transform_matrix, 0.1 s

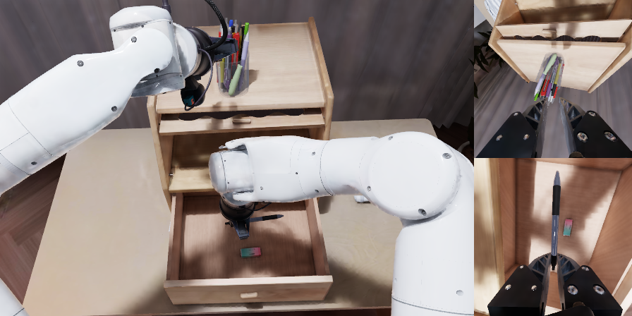R 418 26 159, 11 7 -99, -97 -19 -12, 8. L 579 62 529, 76 -21 -61, 7 97 -24, 17. Camera 9 -3 983, 58 2 -81, 0 -100 -3
right matrix: 0.196 -0.974 0.111 0.418 -0.980 -0.189 0.066 0.026 -0.043 -0.122 -0.992 0.159; gripper: 0.008
left matrix: -0.640 0.073 0.765 0.579 -0.138 0.968 -0.208 0.062 -0.756 -0.239 -0.610 0.529; gripper: 0.017

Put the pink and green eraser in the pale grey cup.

right matrix: 0.147 -0.975 0.169 0.421 -0.984 -0.126 0.129 0.011 -0.105 -0.185 -0.977 0.194; gripper: 0.000
left matrix: -0.675 -0.003 0.738 0.561 -0.217 0.957 -0.194 0.062 -0.705 -0.291 -0.646 0.516; gripper: 0.016
